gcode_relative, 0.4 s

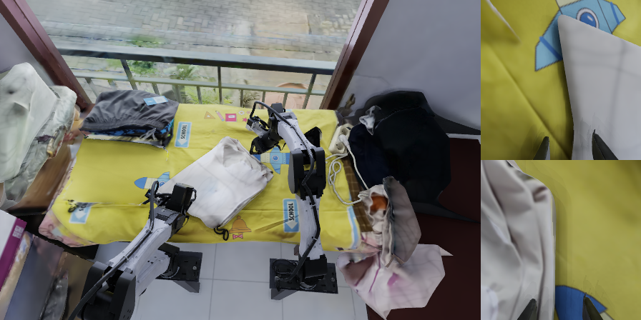R 474 -37 30, 3 49 -87, 69 -64 -34, 34. L 210 237 31, 52 23 -82, 80 -46 38, 33. Camera -142 -5 976, 51 2 -86, 7 -100 2

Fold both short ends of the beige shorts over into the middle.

T1 G91 G1 X-0.5 Y0.5 Z-0.2 A-0.1 B0.1 C0.2 S25.0
T2 G91 G1 X-0.7 Y0.2 Z-0.3 A-0.4 B0.0 C0.1 S24.6
